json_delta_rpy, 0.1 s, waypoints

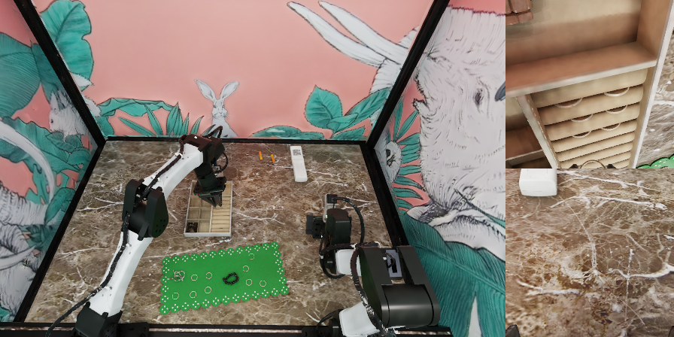R 356 -312 57, 83 -10 -55, -7 -99 8, 91. L 403 53 52, -25 -25 -94, -1 -97 26, 18. Camera -111 -60 884, 63 -1 -78, 1 -100 2

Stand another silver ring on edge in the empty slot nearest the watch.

{"right": {"position": {"x": 0.1, "y": 0.1, "z": 0.2}}, "left": {"position": {"x": -2.9, "y": -1.3, "z": -0.7}, "rotation": {"roll": -0.8, "pitch": 0.1, "yaw": -0.2}, "grip": 0.15}}
